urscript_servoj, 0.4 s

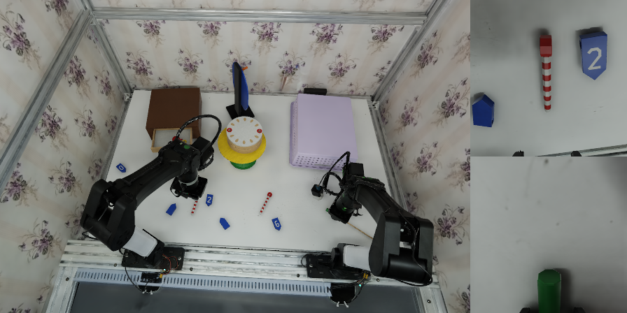R joints -7 78 35 -47 0 -62, 182 -322 14, 0 0 -100, 83 -56 0, 26. L joints -29 87 62 -71 2 -16, 192 189 95, -11 4 -99, -24 -97 -1, 28. Camera -140 16 950, 50 3 -86, 5 -100 -1
servoj([-0.1147, 1.3678, 0.6028, -0.8205, 0.0075, -1.0776]) # right
rq_move(181) # right
servoj([-0.5104, 1.5194, 1.0763, -1.2458, 0.0284, -0.2795]) # left
rq_move(176) # left

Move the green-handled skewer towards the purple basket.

servoj([-0.1104, 1.3744, 0.6028, -0.8160, 0.0081, -1.0696]) # right
rq_move(199) # right
